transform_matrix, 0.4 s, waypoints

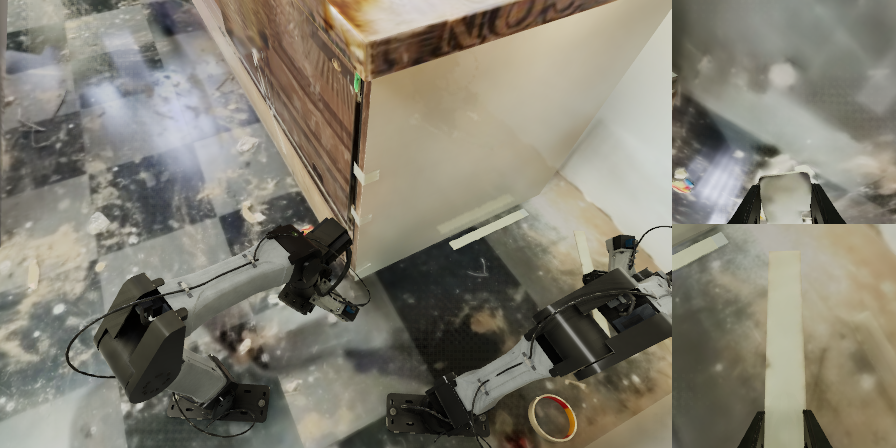R 284 -576 74, 66 -5 -75, -8 -100 0, 25. L 204 51 89, 12 0 -99, -88 46 -11, 33. Camera -116 -29 857, 55 4 -83, 6 -100 0
right matrix: 0.749 -0.076 0.658 0.284 -0.061 -0.997 -0.047 -0.576 0.660 -0.005 -0.751 0.074; gripper: 0.025
left matrix: -0.458 -0.880 0.124 0.204 -0.887 0.462 -0.001 0.051 -0.056 -0.110 -0.992 0.089; gripper: 0.033

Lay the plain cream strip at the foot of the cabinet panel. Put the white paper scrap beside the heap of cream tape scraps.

right matrix: 0.594 -0.470 0.653 0.300 -0.469 -0.862 -0.193 -0.412 0.653 -0.192 -0.732 0.076; gripper: 0.000
left matrix: -0.095 -0.995 -0.011 0.278 -0.995 0.095 0.000 0.188 0.001 0.011 -1.000 0.086; gripper: 0.000
